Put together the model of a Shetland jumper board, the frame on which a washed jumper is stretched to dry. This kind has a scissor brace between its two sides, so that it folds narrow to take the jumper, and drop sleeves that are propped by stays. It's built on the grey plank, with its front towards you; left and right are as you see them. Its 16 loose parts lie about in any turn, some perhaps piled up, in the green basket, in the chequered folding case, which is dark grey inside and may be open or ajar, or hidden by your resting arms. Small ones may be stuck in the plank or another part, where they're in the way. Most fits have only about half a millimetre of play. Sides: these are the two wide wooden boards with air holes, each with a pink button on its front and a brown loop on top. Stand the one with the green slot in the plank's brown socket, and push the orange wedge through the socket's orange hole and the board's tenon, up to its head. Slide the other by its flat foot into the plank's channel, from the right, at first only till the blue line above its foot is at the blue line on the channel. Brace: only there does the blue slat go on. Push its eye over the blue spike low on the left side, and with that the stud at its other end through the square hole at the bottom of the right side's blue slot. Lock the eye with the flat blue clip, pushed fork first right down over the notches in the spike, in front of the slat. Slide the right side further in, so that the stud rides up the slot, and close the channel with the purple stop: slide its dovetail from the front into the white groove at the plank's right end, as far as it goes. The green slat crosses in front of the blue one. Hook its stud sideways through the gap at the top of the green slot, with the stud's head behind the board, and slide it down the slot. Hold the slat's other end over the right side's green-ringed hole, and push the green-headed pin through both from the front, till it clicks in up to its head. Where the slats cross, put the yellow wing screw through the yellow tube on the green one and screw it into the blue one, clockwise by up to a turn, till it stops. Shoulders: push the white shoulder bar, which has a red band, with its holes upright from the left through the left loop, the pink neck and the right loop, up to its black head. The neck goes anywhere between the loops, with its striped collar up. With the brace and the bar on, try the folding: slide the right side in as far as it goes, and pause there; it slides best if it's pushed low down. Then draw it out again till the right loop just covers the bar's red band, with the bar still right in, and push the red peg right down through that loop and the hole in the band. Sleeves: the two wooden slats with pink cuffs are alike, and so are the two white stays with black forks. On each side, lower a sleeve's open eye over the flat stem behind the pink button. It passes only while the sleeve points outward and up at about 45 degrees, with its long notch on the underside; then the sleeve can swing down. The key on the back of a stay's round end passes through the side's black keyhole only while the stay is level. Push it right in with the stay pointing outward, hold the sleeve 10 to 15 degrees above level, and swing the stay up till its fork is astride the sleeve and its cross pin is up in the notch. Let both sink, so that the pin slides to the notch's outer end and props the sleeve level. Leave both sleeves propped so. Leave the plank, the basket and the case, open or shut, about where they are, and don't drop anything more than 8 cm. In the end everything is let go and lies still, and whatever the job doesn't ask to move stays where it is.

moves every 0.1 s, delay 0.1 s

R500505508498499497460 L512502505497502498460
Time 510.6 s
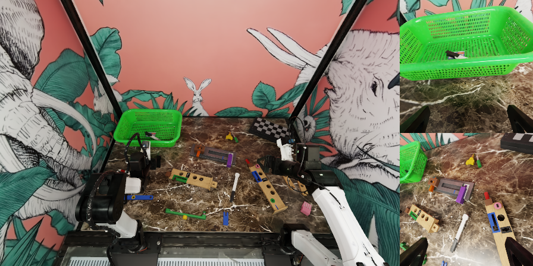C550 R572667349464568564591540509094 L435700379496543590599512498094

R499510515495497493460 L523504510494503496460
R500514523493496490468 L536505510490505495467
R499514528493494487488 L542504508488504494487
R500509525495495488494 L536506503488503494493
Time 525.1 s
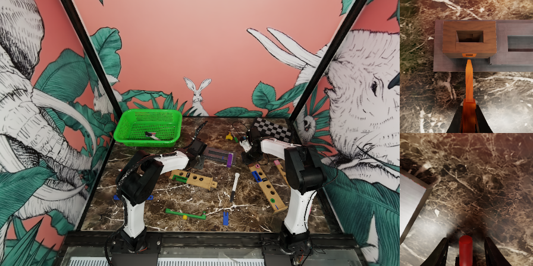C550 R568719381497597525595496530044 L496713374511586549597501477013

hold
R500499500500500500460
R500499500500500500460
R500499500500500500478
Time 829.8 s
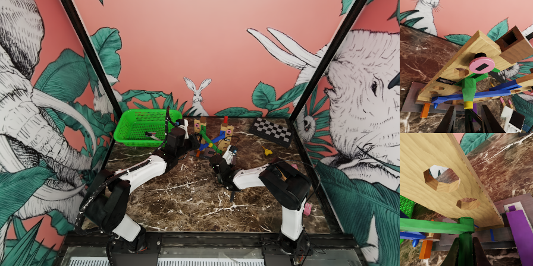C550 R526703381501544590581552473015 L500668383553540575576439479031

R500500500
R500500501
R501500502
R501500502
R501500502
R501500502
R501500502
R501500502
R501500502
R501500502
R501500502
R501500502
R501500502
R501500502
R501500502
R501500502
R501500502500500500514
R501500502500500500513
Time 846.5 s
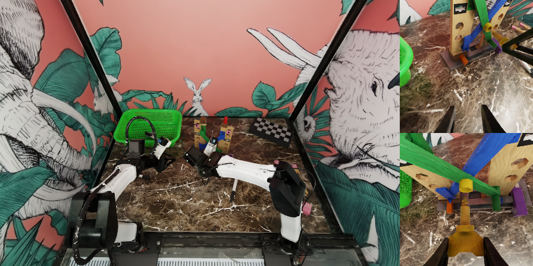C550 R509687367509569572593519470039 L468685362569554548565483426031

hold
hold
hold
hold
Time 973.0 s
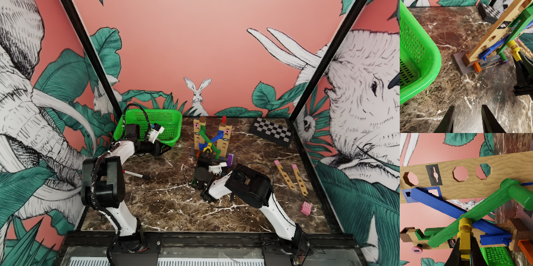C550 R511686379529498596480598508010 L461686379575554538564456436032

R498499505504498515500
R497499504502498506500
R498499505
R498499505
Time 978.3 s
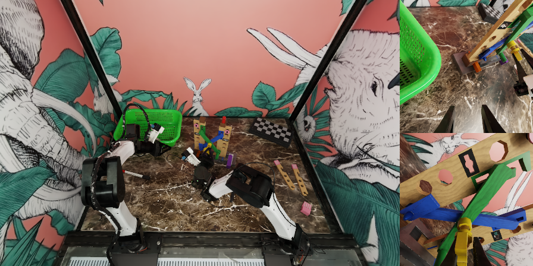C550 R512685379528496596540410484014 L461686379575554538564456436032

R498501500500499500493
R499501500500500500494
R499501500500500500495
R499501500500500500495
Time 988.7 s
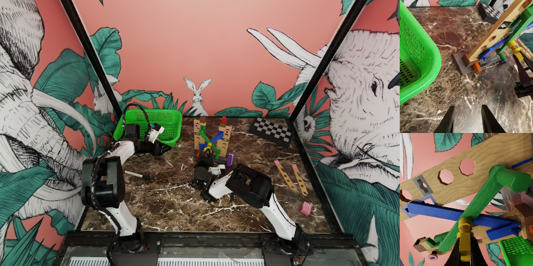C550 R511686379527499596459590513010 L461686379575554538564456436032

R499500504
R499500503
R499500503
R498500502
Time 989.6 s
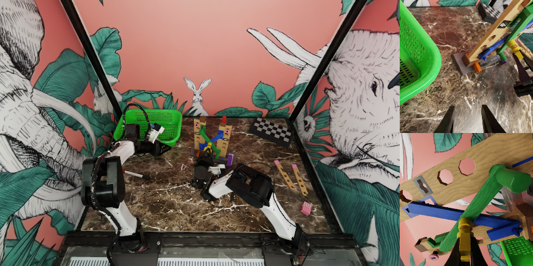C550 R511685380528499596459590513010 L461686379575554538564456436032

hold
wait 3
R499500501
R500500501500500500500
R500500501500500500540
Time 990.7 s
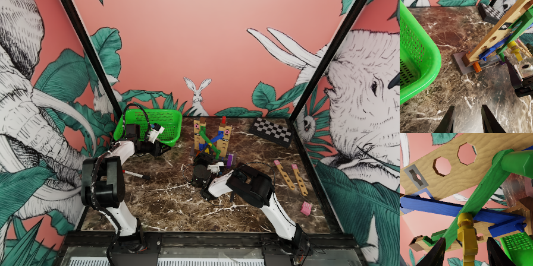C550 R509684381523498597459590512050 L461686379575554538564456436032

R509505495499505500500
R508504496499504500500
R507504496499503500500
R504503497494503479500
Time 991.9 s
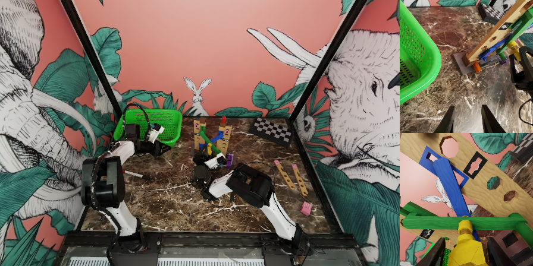C550 R512686380530498596562576482051 L461686379575554538564456436032

R498498499478501420500
R497498499478501421500
R497497499478501421500
R497497499478501421500
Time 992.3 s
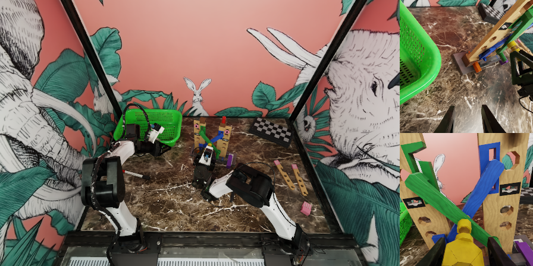C550 R512686380530497596595497470051 L461686379575554538564456436032

R496497499479501422500
R496496498479501422500
R496496498479501422500
R496496498485500444500
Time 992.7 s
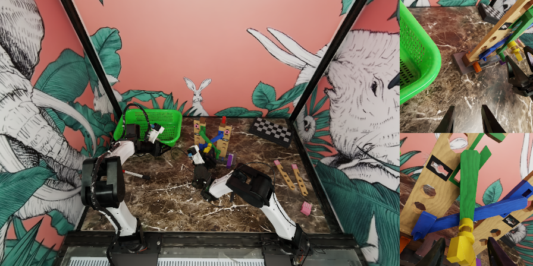C550 R512686380529497596564426478051 L461686379575554538564456436032

R496496499491499467500
R496496498496499484494
R496496498499499493494
R496495498500498498488
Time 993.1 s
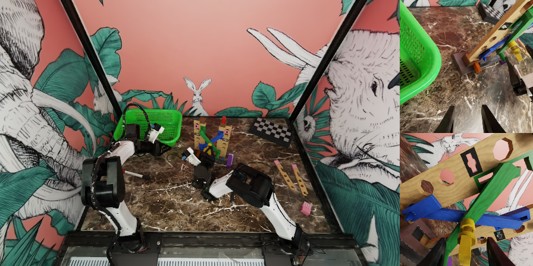C550 R512687380528497596540410485047 L461686379575554538564456436032

R496495498501498501488
R496495498501498502488
R496495499501499502488
R497495499501499502488
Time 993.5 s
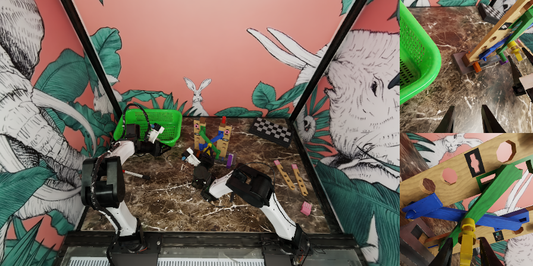C550 R512687380528497596538408486030 L461686379575554538564456436032

R498495500501499502488
R499496500501499502488
R499498501500499500490
R498500501500499500491
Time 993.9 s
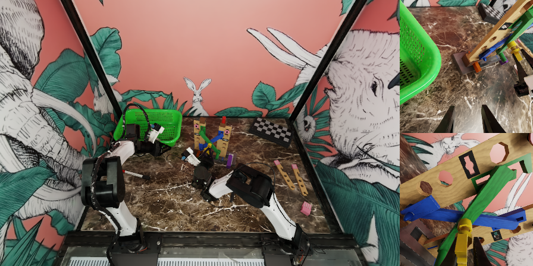C550 R512685379528496596540410485016 L461686379575554538564456436032

R498500501500499500494
R498500501500499500495
R499500501506499521504
R499500502512498543500
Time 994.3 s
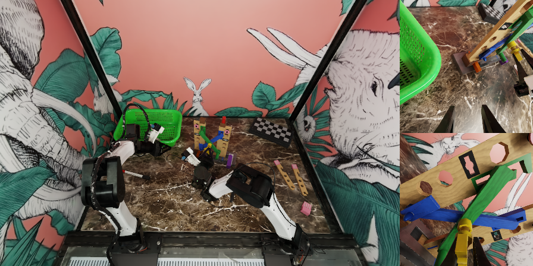C550 R512685379528496596543411484016 L461686379575554538564456436032

R499500502517497561500
R499500503519497570500
R499500503521497575500
R499499503521497577500
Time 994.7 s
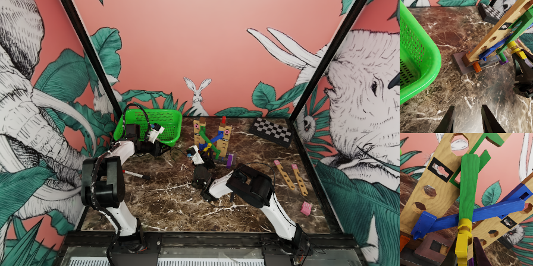C550 R512686379529496596580446474016 L461686379575554538564456436032

R499499503522497579500
R499499504522497579500
R499499504522497579500
R499499504522497580500
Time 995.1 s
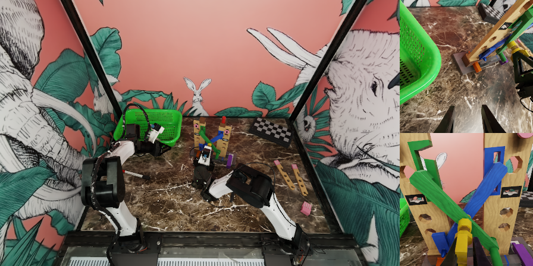C550 R512686379529498596592530473016 L461686379575554538564456436032

R499498504522497580500
R500498504522498580504
R501497504522498580500
R502497504522498579500
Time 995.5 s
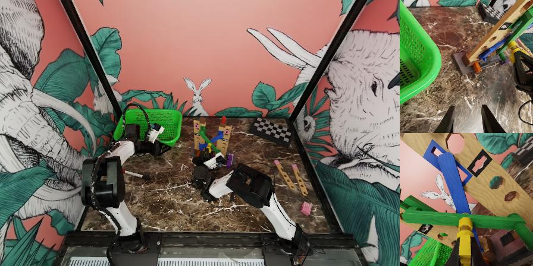C550 R511686380528499596552584486010 L461686379575554538564456436032

R502498504522498579500
R502498504521499579500
R502499504515499558500
R503499504509500536500
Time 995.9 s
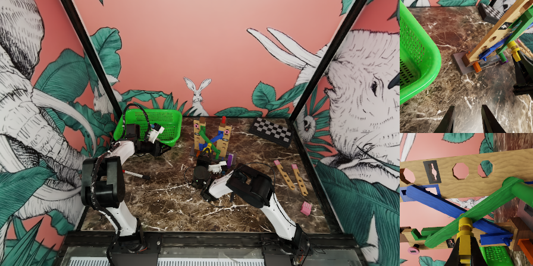C550 R511686380527499596481598506010 L461686379575554538564456436032

R503499504505501517500
R503500504502501507500
R503500504501501503500
R503500504
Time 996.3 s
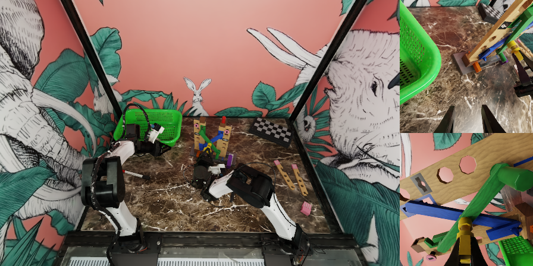C550 R511685380526499596460591512010 L461686379575554538564456436032

R501500503
R501500502
R500500502
hold
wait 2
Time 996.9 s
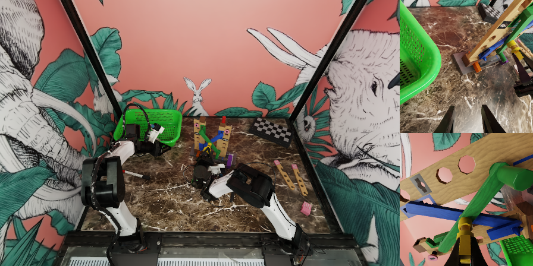C550 R511685380527499596459590512010 L461686379575554538564456436032

hold
hold
hold
hold
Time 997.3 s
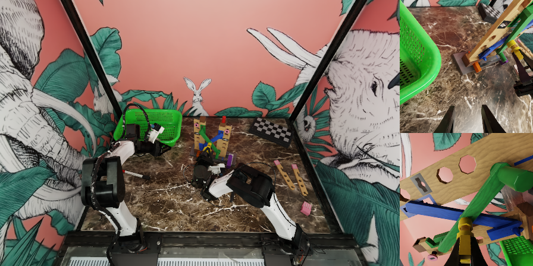C550 R511685380527499596459591512010 L461686379575554538564456436032

hold
hold
hold
hold
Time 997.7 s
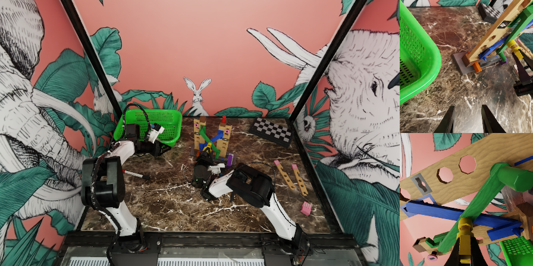C550 R511685380527499596459591512010 L461686379575554538564456436032

hold
R500500500
R500500500500500500540
R500500500500500500540
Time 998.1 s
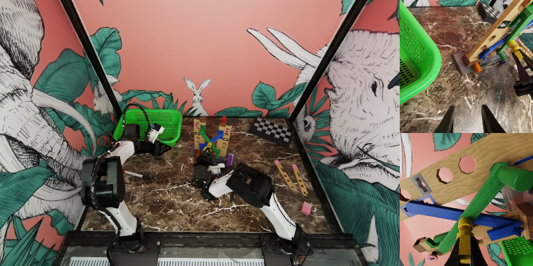C550 R511685380527499596459590512018 L461686379575554538564456436032

R500500500499500500525
hold
R501501499
hold
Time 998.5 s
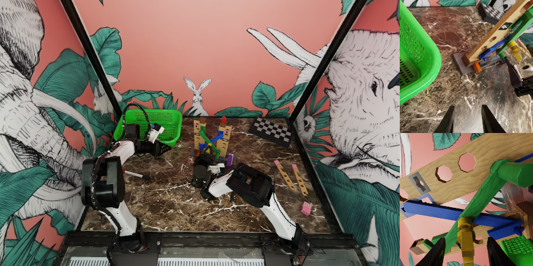C550 R510685381526499596459591512050 L461686379575554538564456436032

hold
R502499499494501479500
R501498498489502457500
R501498498484502439500
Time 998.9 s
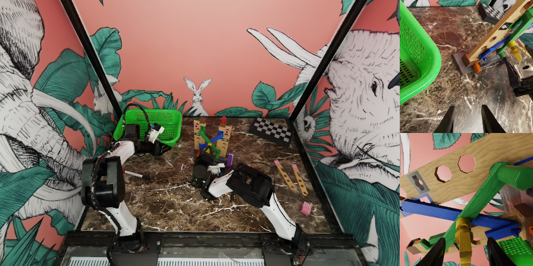C550 R510686381527500596472596508050 L461686379575554538564456436032

R501498498481502429500
R501498498480503424500
R501498497479503422500
R501498497479503421500
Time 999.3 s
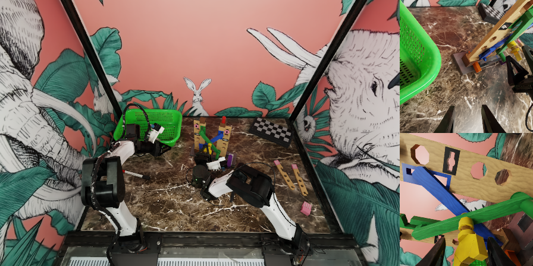C550 R510686381527499596530595492050 L461686379575554538564456436032

R502499497479503421500
R502499497479503420500
R502499497479503420500
R502499497479503420500
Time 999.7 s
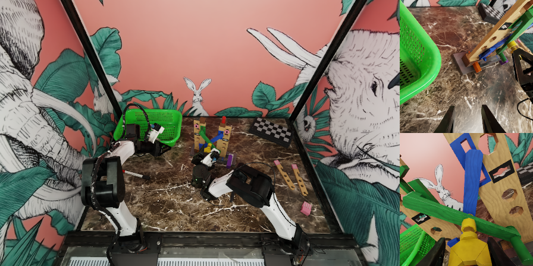C550 R510686380528498596590536475050 L461686379575554538564456436032

R502499497479503420500
R502499496480503421500
R502500496480503421500
R502500496480503421500
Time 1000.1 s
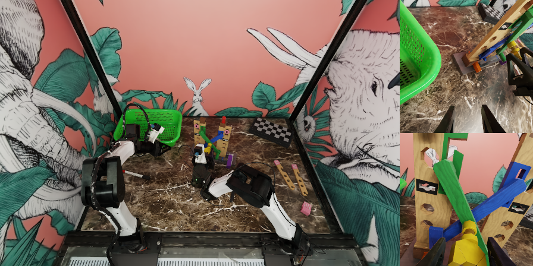C550 R511686380527497596587459474050 L461686379575554538564456436032

R502501495480503421500
R502501495485503443500
R502501496491502465500
R502502496496501483494
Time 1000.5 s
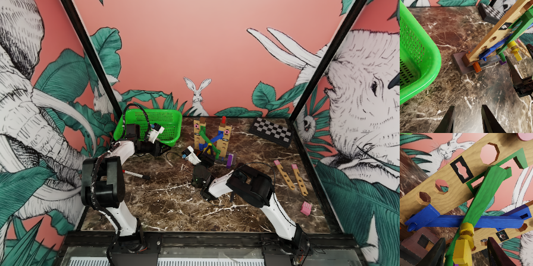C550 R511685380527496596546413484050 L461686379575554538564456436032

R502502496498501492494
R502501496500501497488
R502501496500501499488
R501501496501501501488
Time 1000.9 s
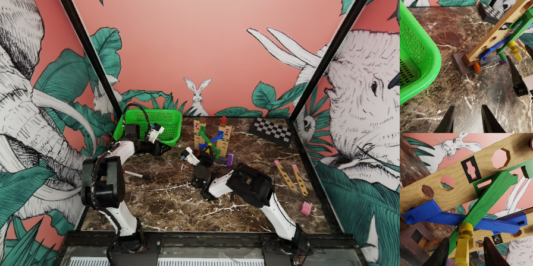C550 R511685380526496596539409486038 L461686379575554538564456436032

R500502497501500501488
R499501497501500501488
R499503498500500501488
R499503499500500500488
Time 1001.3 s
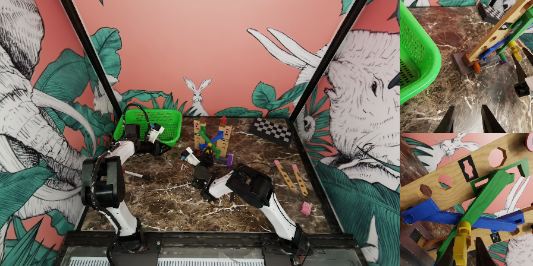C550 R511685380527495596540409484020 L461686379575554538564456436032

R500502500500500500490
R500502500500500500493
R500501500500500500494
R500501500499500500495
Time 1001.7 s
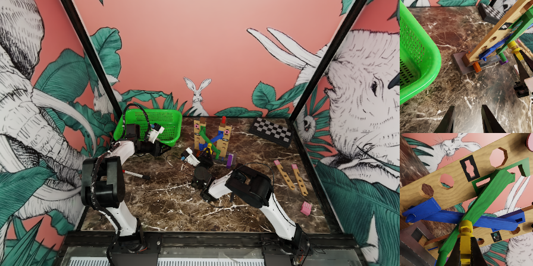C550 R511685379527495596540410484010 L461686379575554538564456436032

R500500500499500500495
R500501501505499522504
R501501502511498543500
R501501502516498560500
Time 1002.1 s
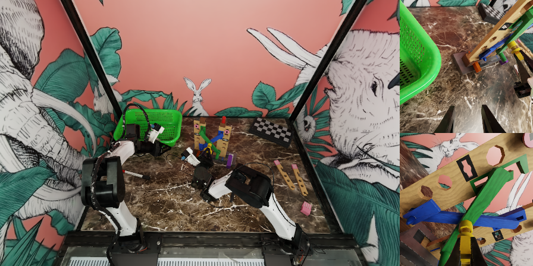C550 R511685379527495596554418481010 L461686379575554538564456436032

R501501502518498568500
R501501503519497573500
R501501503520497576500
R501502503520497577500
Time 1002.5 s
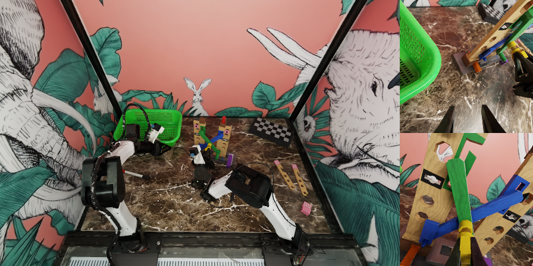C550 R511685379528495596589465472010 L461686379575554538564456436032

R500502504520497577500
R500502504520496576500
R499502504520496576500
R499502505520496576500
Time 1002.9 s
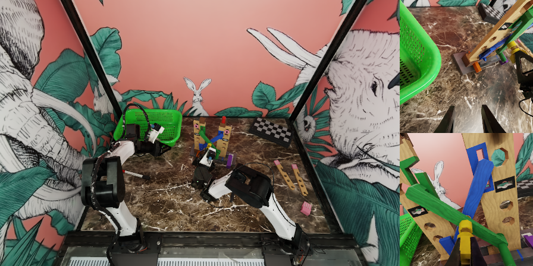C550 R512685379530497595587542474010 L461686379575554538564456436032

R499502505520496576500
R498501505521495575500
R498501505521495575500
R498500506521495575500
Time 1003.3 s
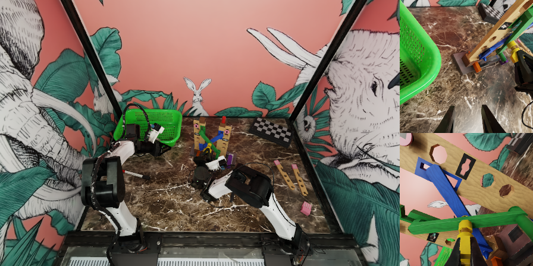C550 R512686379530498595524597494010 L461686379575554538564456436032

R498500506521495576500
R497500505515496555500
R497499505509496534500
R497499505505497516500
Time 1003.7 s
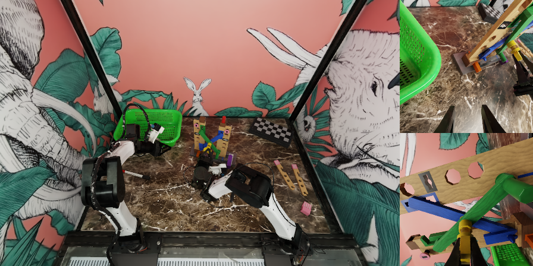C550 R512686379529499596469594511010 L461686379575554538564456436032

R498498505502497507500
R497498505501498502500
R497498505
R496498504
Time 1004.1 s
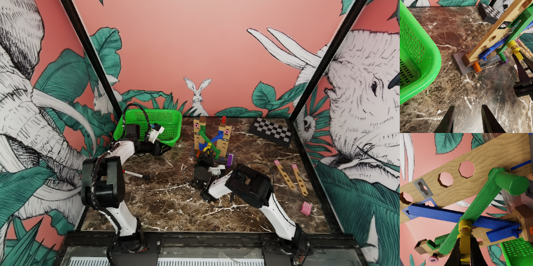C550 R511686379529499596459590514010 L461686379575554538564456436032

R496498504
R496498504
R496498503
R496498503
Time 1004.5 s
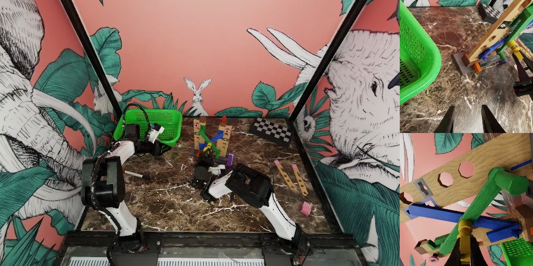C550 R512686379529499596459590514010 L461686379575554538564456436032

R496498503
R496499502
R496499502
R496499502
R496499502
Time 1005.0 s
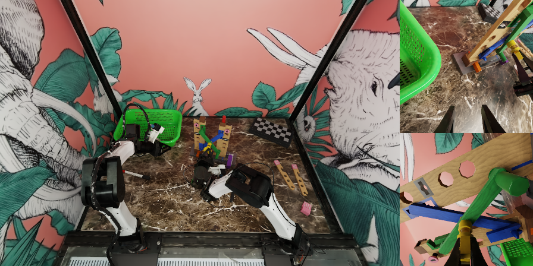C550 R512686380529499596459590513010 L461686379575554538564456436032

R496499502
R496499502
R496499502
R498499501
R500500501500500500500
R500500501500500500540
R500500501500500500540
R503500499500502501526
R508502497499504501500
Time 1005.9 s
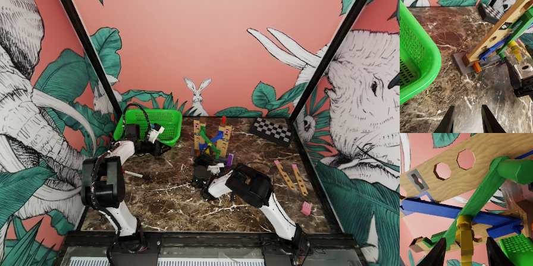C550 R509685381525498597460591512050 L461686379575554538564456436032

R509503496499505501500
R508502496500505501500
R508501497500504501500
R506501497500503501500
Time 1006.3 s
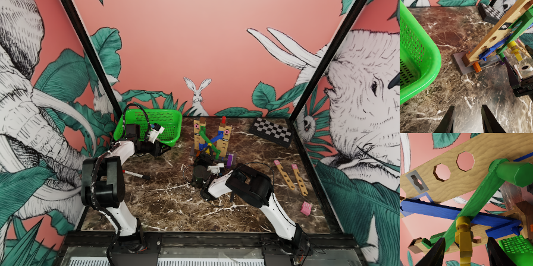C550 R510686381526499597460591512051 L461686379575554538564456436032

R504501497494503479500
R502501498488502457500
R500500498482502439500
R499501498479501429500
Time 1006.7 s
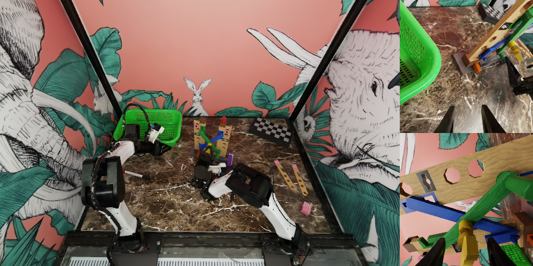C550 R511686380529499596486599506051 L461686379575554538564456436032

R498501498478501424500
R498501499477501422500
R497499499477501421500
R497499499477501420500
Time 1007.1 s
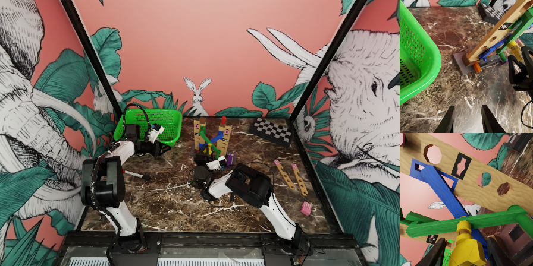C550 R512686380531498595554583484051 L461686379575554538564456436032

R497499499477501419500
R497499499477501419500
R496499499477501420500
R496499498477501420500
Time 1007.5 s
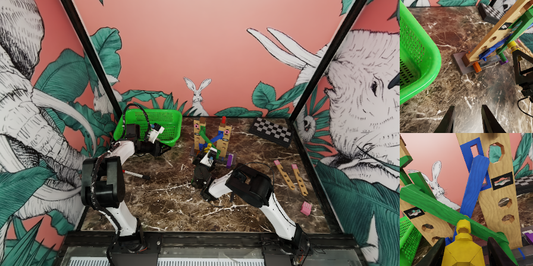C550 R512686380531497595592528471051 L461686379575554538564456436032

R496499498478501420500
R495499498478500420500
R495499498478500421500
R495499497478500421500
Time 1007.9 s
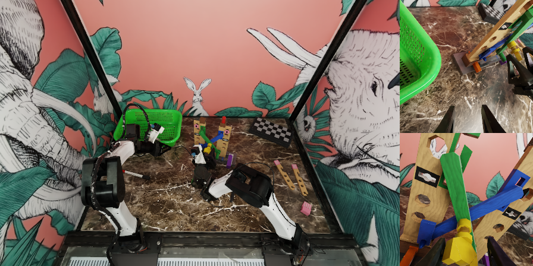C550 R512686380530496595582451472051 L461686379575554538564456436032

R495499498484499443500
R495499498491499465500
R494498498496498483494
R494497498499498492494
